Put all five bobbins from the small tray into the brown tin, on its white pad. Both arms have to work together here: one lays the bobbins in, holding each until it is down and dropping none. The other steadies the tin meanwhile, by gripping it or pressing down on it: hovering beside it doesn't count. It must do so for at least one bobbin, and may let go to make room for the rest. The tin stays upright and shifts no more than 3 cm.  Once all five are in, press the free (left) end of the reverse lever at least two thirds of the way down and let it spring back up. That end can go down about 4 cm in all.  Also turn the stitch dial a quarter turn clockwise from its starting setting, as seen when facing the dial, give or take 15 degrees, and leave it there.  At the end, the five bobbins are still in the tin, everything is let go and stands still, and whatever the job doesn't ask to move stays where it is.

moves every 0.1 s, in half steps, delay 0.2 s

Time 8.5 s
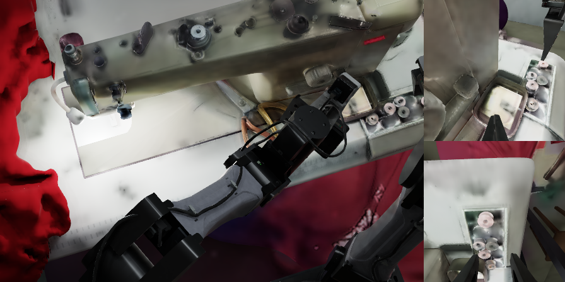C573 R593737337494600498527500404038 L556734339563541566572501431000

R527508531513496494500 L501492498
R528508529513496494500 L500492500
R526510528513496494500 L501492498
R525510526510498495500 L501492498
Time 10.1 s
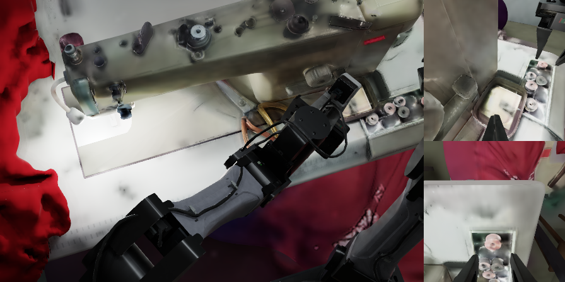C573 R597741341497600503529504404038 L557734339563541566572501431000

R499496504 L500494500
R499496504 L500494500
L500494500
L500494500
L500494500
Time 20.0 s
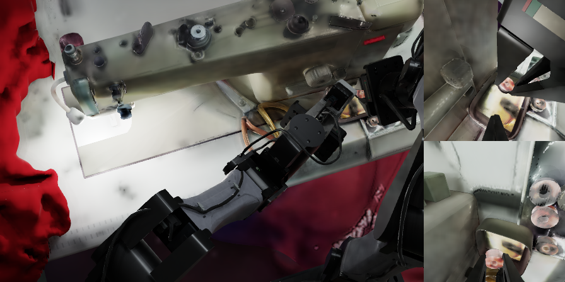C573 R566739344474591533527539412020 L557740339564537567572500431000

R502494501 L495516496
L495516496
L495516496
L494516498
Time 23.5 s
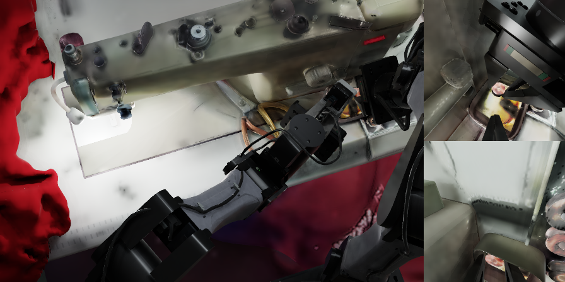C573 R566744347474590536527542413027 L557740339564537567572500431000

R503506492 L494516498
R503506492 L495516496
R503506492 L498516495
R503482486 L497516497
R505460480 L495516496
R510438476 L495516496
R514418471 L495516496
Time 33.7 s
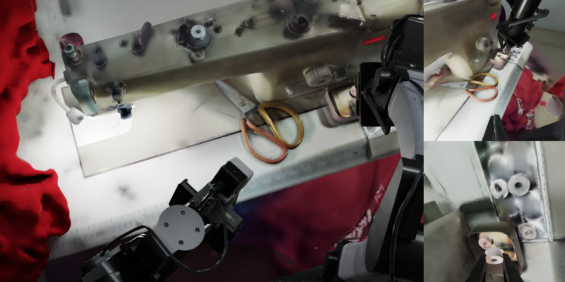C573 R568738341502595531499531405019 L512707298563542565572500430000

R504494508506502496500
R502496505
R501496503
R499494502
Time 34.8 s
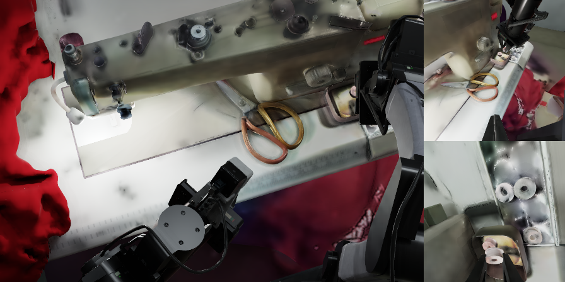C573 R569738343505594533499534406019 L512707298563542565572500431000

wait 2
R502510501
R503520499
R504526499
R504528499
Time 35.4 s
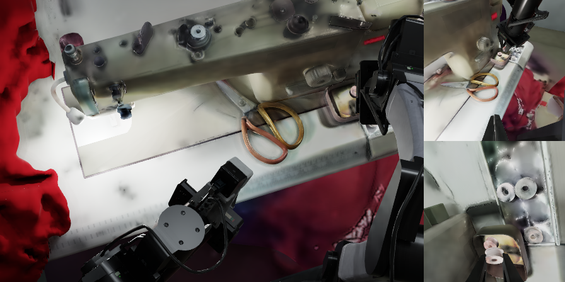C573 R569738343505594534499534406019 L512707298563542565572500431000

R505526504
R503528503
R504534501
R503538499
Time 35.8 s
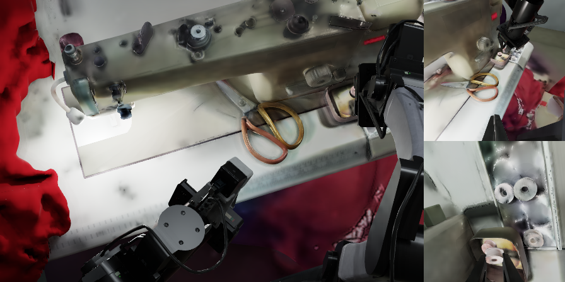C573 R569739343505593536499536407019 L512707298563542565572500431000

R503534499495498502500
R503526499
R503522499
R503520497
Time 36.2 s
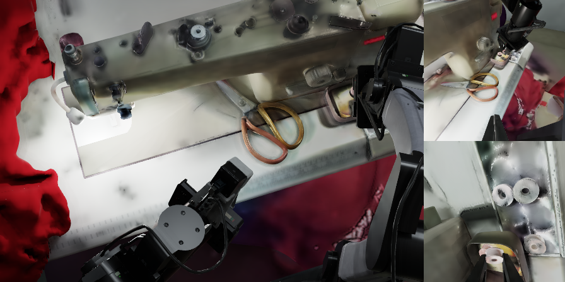C573 R569742343505593536499536407019 L512707298563542565572500431000

R501522496495498502500
R502522494493498502500
R501518496495498502500
R501510496
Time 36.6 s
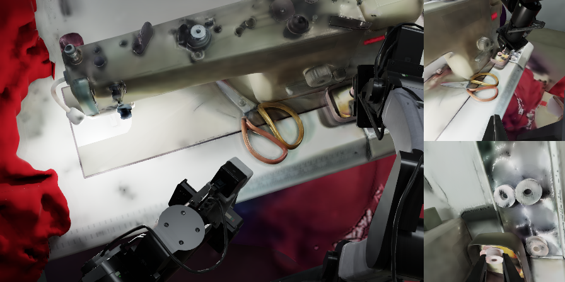C573 R569742343505593535499536407019 L512707298563542565572500431000

hold
hold
hold
hold
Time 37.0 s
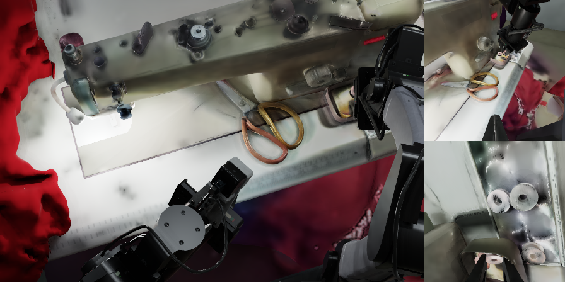C573 R570744343505594534500534406019 L512707298563542565572500431000

hold
hold
hold
R500502500500502500514
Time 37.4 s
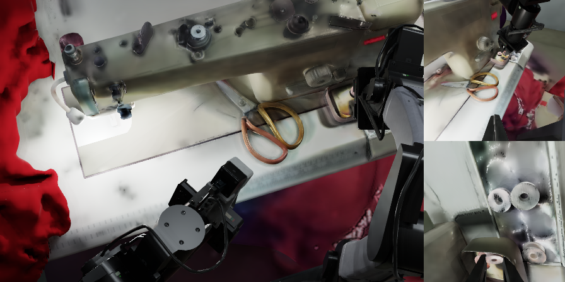C573 R569744343504594534500534406019 L512707298563542565572500431000

R500502500500502500507
hold
hold
hold
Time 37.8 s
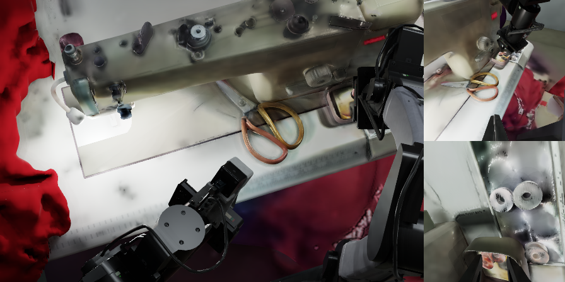C573 R569744343504594534500534406027 L512707298563542565572500431000

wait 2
R500472500
R500446500
R505424498497504501500
R513404500500506500500
R520416496497522503500
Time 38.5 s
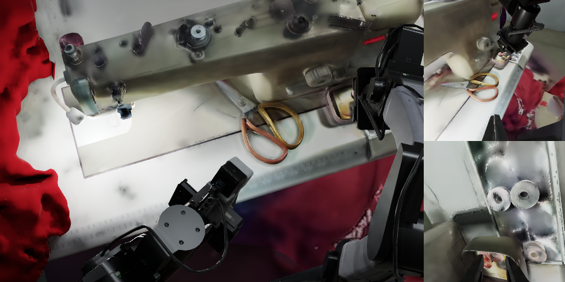C573 R569742342504595532500532405027 L512707298563542565572500431000

R526440486489536507500
R529464476482546511500
R535476474480552510500
R540486471477556511500
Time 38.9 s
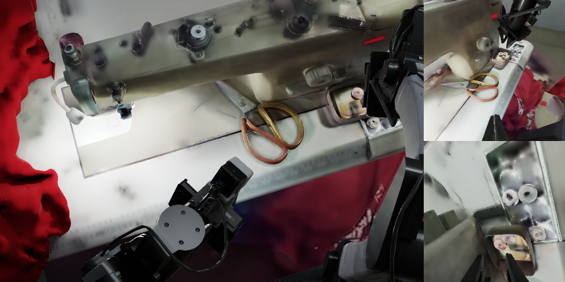C573 R572733344505594532490533406027 L512707298563542565572500431000

R542492470475556510500
R544488471476556509500
R542486470476556509500
R540488470474556508500
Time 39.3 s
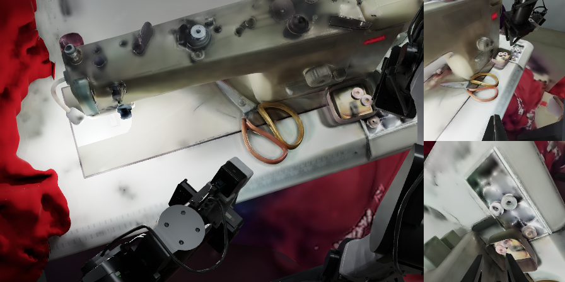C573 R577733342505597523464523409027 L512707298563542565572500431000

R538490469474556508500
R535496468474556508500
R531498466474554508500
R521506469479538505500
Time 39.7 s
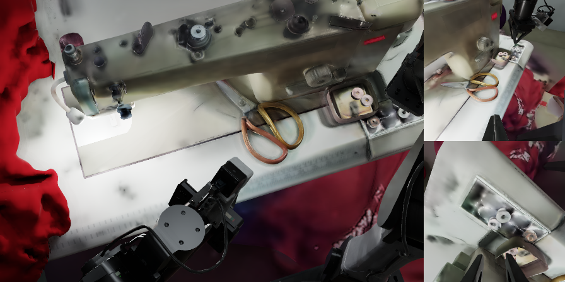C573 R584733341504599512438512422027 L512707298563542565572500431000

R514510473484524503500
R507510475487512500500
R503512478487508500500
R503516478488506498500
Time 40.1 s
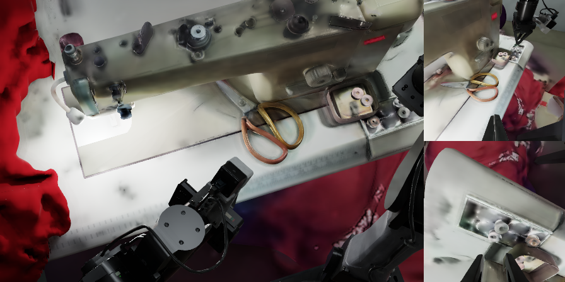C573 R586735340502600507427507432027 L512707298563542565572500431000

R503520478490504499500
R505520479490504499500
R508518484492504497500
R508512488492502497500
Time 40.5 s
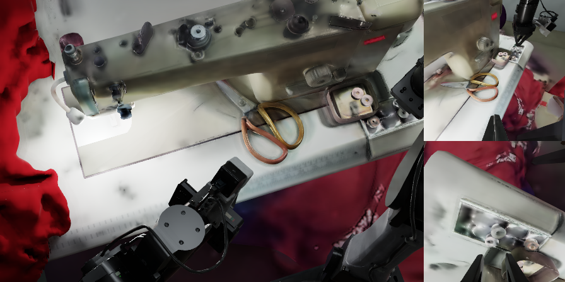C573 R586738338501600505426504432027 L512707298563542565572500431000

R508508488493502495500
R508504488495502496500
R506502487495502496500
R505502485492502497500
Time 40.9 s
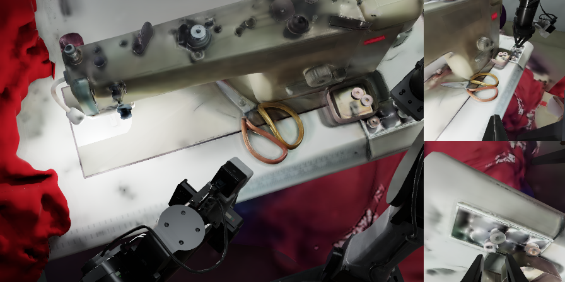C573 R586739338501600505426504433027 L512707298563542565572500431000

R507500486492502497500
R505498487494502498500
R502498488494502498500
R500500489
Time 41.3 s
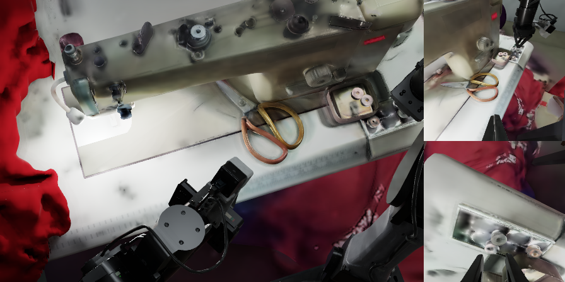C573 R587739338502600505426505433027 L512707298563542565572500431000

R497500490
R497500490
R496498492
R496498494
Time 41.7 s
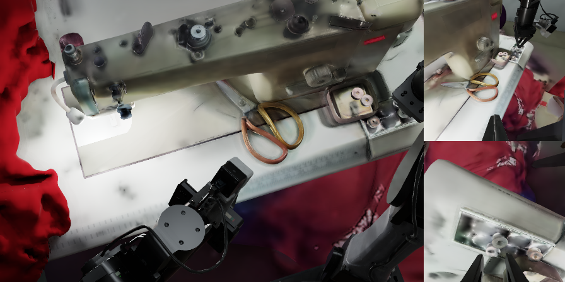C573 R588739338504600504426505433027 L512707298563542565572500431000

R497498497
R498498499
hold
hold
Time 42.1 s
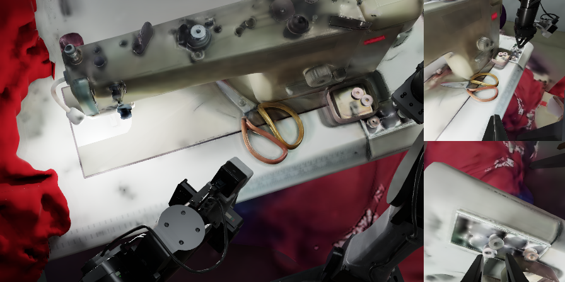C573 R587739337503600502426503433027 L512707298563542565572500431000

R499510502500500500511
R499518502500500500511
R499526502500500500506
R499530502
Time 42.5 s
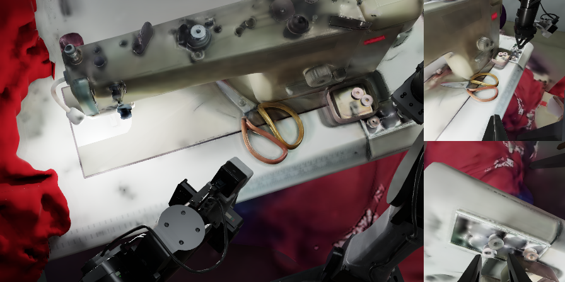C573 R587740336503600502425503433037 L512707298563542565572500431000

R504530508
R506524513507500498500
R507524517508500496500
R507524517508500496500
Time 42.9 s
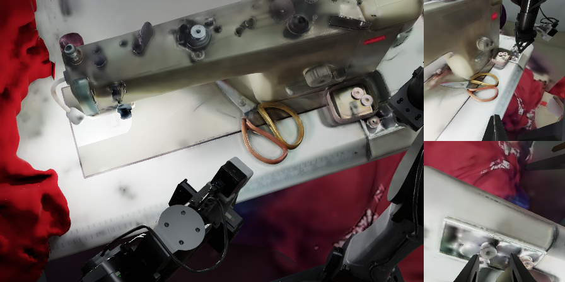C573 R586742334501600499425500433037 L512707298563542565572500431000

R509522518507500498500
R507518517507500498500
R507514517507500498500
R507510515507500498500
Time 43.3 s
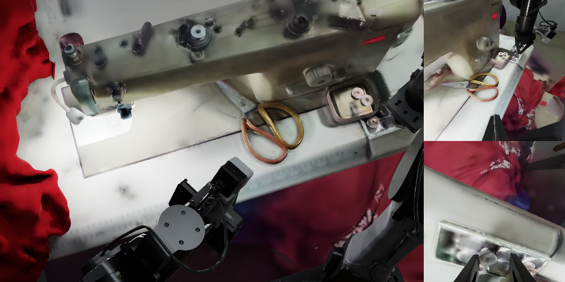C573 R586745334502600499425501433037 L512707298563542565572500431000

R505510515507500498500
R506510513505500498500
R506510513505500498500
R506506513
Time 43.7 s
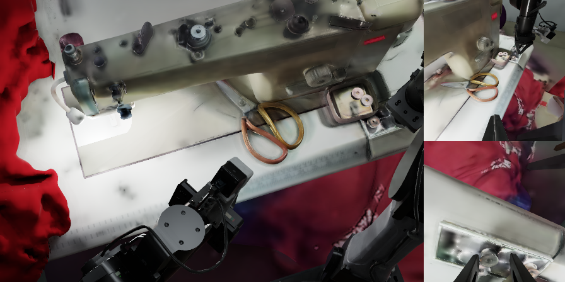C573 R586745335502600500425501433037 L512707298563542565572500431000

R504504508
R502502505
hold
hold
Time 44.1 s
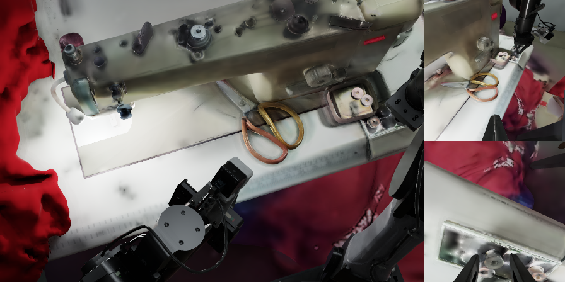C573 R587746336503600502425503434037 L512707298563542565572500431000

hold
hold
R498500499500498500479
R498500499500498500479
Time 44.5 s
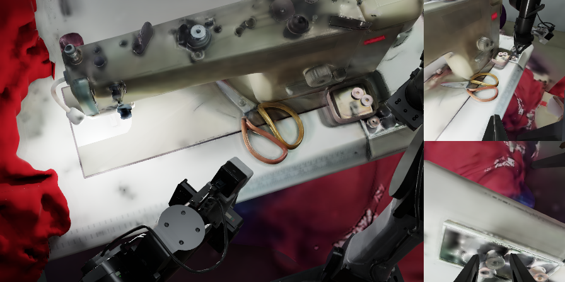C573 R587746336503600502425504434037 L512707298563542565572500431000

R498500499500500500489
hold
hold
hold
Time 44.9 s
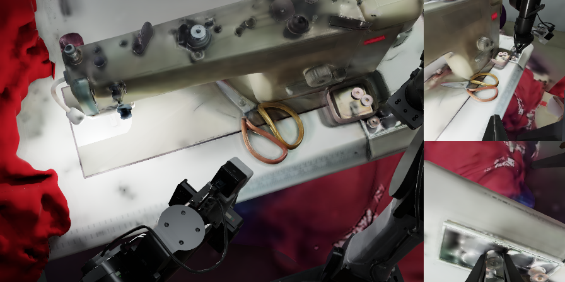C573 R587746336503600502425504434020 L512707298563542565572500431000

R500500500500500500506
hold
R500474500506486500500
R500450500511472500500
R495430502518458498500
R488412504523450500500
R476424502523446500500
R466446499521444501500
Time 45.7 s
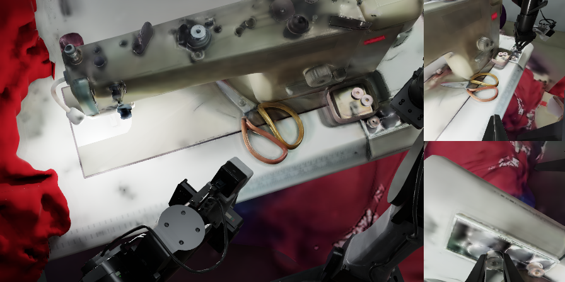C573 R588742337504600507433508426020 L512707298563542565572500431000

R456470498518442502500
R453476507521442501500
R451474519528440499500
R452470530534440499500
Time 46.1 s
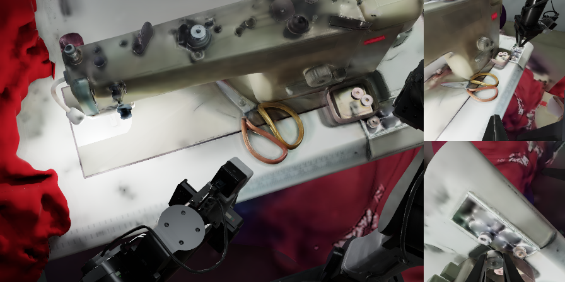C573 R584737335502599515452514413020 L512707298563542565572500431000

R450470535537440498500
R451470538537440498500
R451470538537440496500
R450468540539440497500
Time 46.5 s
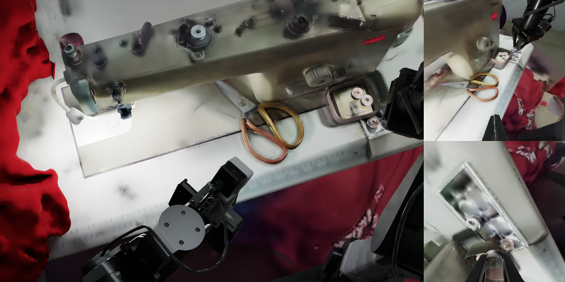C573 R578737334496597522474520406020 L512707298563542565572500431000

R450466540539438497500
R450464540541438497500
R450466540541438497500
R449466537541438497500
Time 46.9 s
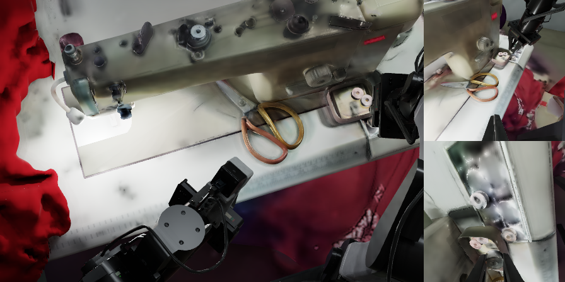C573 R571737336487594531501531405020 L512707298563542565572500431000

R453466539541438497500
R456466540541440497500
R469466536537454498500
R474472533530468498500
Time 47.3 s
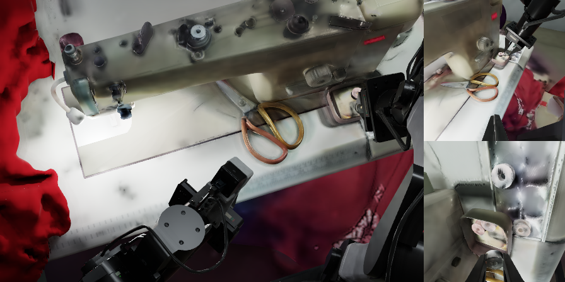C573 R566738337479591535521539411020 L512707298563542565572500431000

R478478533525478500500
R479482531522484499500
R481486531519488500500
R481490529519488500500
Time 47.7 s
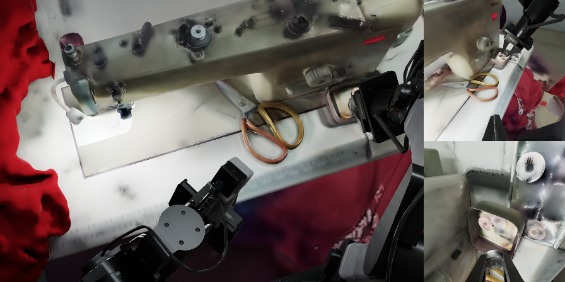C573 R563738338475589538532545417020 L512707298563542565572500431000

R485492531516490501500
R488490528516492501500
R488486528515492501500
R487484525514492503500
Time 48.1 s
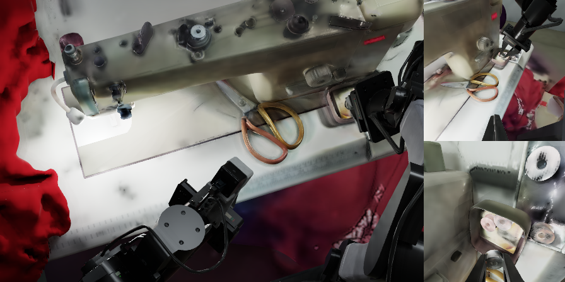C573 R562740339475588540534546418020 L512707298563542565572500431000

R488482523514492503500
R490482524514492503500
R490482524512492502500
R491484520512494502500
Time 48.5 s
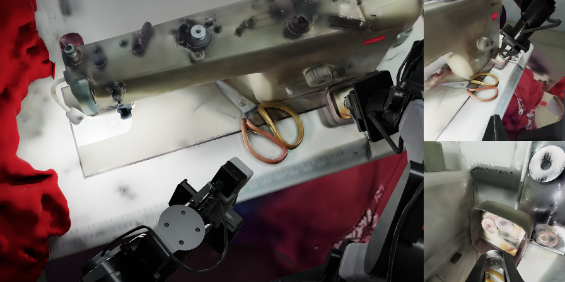C573 R562740340475588540534547418020 L512707298563542565572500431000

R492486516508494501500
R498490512506496500500
R499492508
R502494505
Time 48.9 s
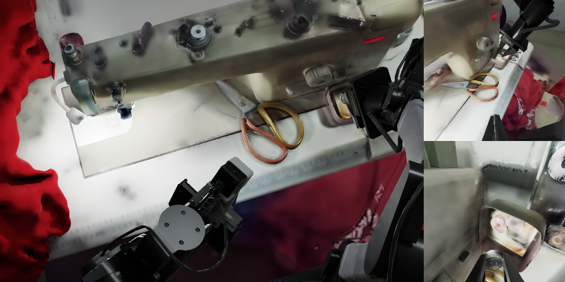C573 R560739341473586543535550421020 L512707298563542565572500431000

R502494505
R503494503
R503494503
R502494505
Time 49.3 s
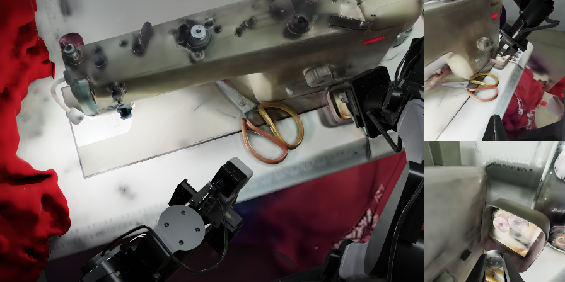C573 R560738342473586543536551422020 L512707298563542565572500431000

R503494503
R503496503
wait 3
R499512502
R499522502
R499528504
R497534501
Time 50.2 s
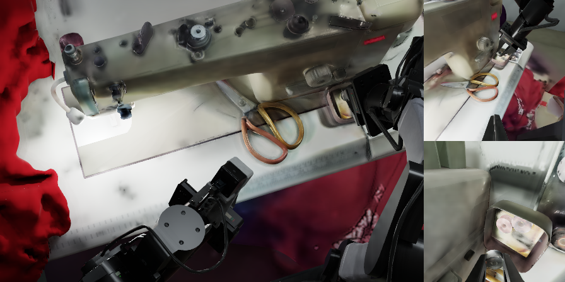C573 R561738343473585545536552423020 L512707298563542565572500431000

R496536499
R496532494
R496534492
R496536492
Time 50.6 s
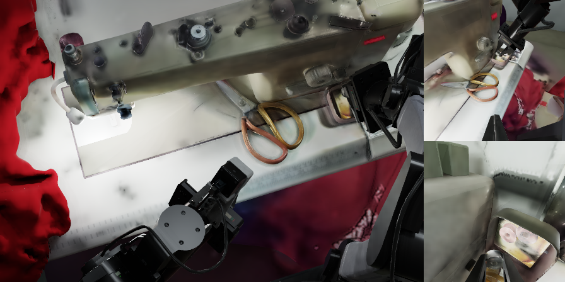C573 R561739345473585546537553423020 L512707298563542565572500431000

R496540492493502502500
R495534490493502502500
R494528487
R495524485
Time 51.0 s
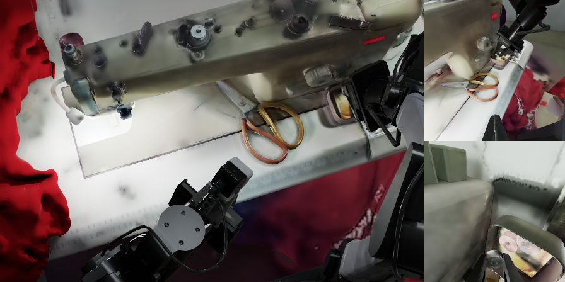C573 R561742346473585546537553424020 L512707298563542565572500431000

R495524485495502502500
R495524483493502502500
R493524483493502502500
R493524483493502502500
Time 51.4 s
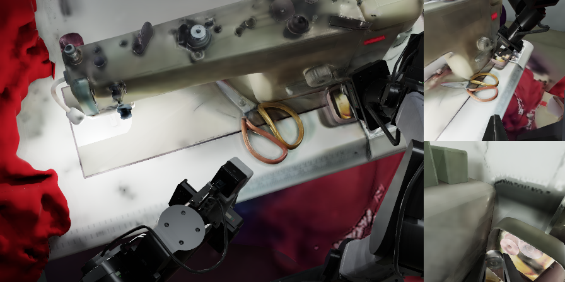C573 R561742347473584546537553424020 L512707298563542565572500431000

R495522483493502502500
R496520482491502501500
R495520479489502502500
R497520478489502502500
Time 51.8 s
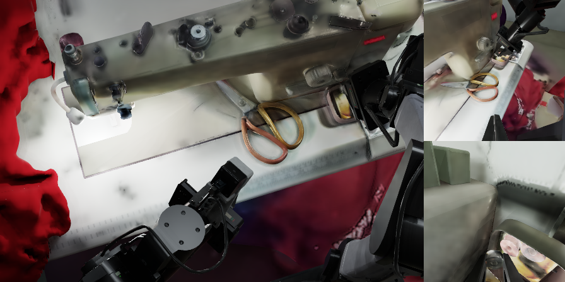C573 R561742347473583548537555425020 L512707298563542565572500431000

R497520478489502502500
R496520480489502502500
R494510475489502502500
R493502472489502502500
R490494469489502502500
R490484467489502500500
R490486467489502500500
R495486473491502501500
R500482487
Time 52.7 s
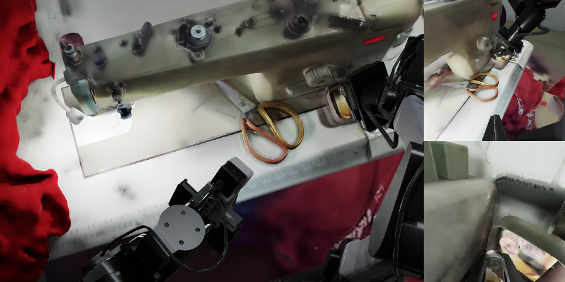C573 R560743344472585545537552423020 L512707298563542565572500431000

R503476497
R504476499
R504474499
R506478502
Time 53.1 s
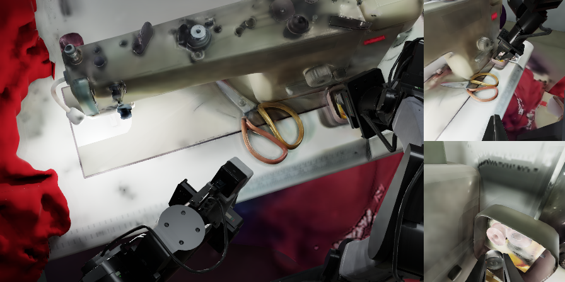C573 R559743343472586543536551422020 L512707298563542565572500431000

R505484504
R505492504
R504494506
R506492508
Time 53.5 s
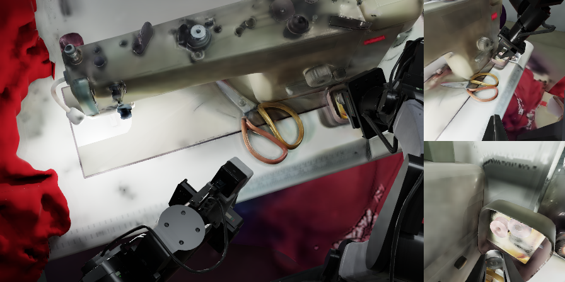C573 R559741342472586543536551422020 L512707298563542565572500431000

R503492510
R503492510
R503492510
R502494507
R501496504
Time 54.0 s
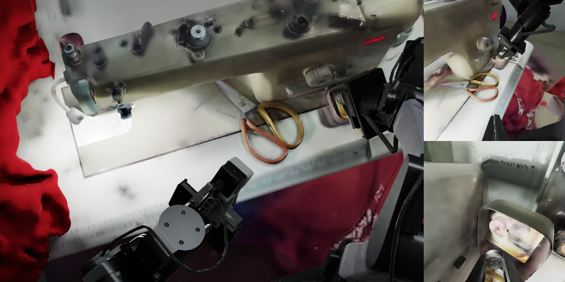C573 R559741342473586543536551422020 L512707298563542565572500431000

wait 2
R501506503
R503512503
R502518505
R502524507
R501528509
R502534507
